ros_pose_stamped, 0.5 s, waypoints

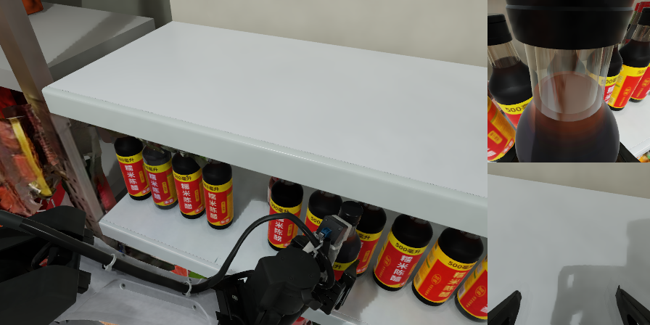R 274 -275 419, 85 -1 -52, 0 -100 2, 92. L 223 -62 159, 79 -57 -22, -59 -81 -2, 64. Camera -132 39 638, 76 12 -64, 16 -99 0
right_pose: {position: {x: 0.2737, y: -0.2752, z: 0.4194}, orientation: {x: 0.872, y: 0.004, z: 0.489, w: 0.006}}
right_gripper: {position: 0.0918}
left_pose: {position: {x: 0.2226, y: -0.0619, z: 0.1591}, orientation: {x: 0.741, y: -0.247, z: 0.596, w: 0.186}}
left_gripper: {position: 0.0642}

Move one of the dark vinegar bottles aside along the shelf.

right_pose: {position: {x: 0.2738, y: -0.2752, z: 0.4196}, orientation: {x: 0.872, y: 0.005, z: 0.489, w: 0.007}}
left_pose: {position: {x: 0.2034, y: -0.1417, z: 0.2000}, orientation: {x: 0.700, y: -0.262, z: 0.610, w: 0.264}}
left_gripper: {position: 0.0233}
